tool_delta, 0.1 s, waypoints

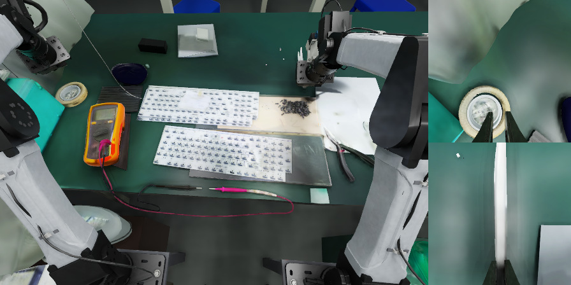R 276 506 486, 6 88 48, 100 -3 -6, 9. L -493 417 494, -36 80 48, 80 1 59, 14. Camera 530, -4 89 46, 100 4 0

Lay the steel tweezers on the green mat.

R496495513502499501491 L498500503501499501499
